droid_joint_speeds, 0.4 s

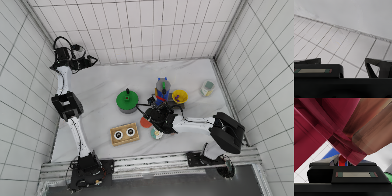R joints 58 90 47 -12 62 3, 300 -104 133, 89 -24 -39, -11 72 -69, 21. L joints 14 146 144 -46 45 0, 625 340 176, 63 -57 -52, 29 80 -53, 95. Camera -121 13 933, 50 -2 -86, -7 -100 -2

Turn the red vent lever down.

[0.03, 0.08, 0.01, 0.11, -0.10, 0.26, 0.78, 0.00, 0.00, 0.00, 0.00, 0.00, 0.00, 0.00]
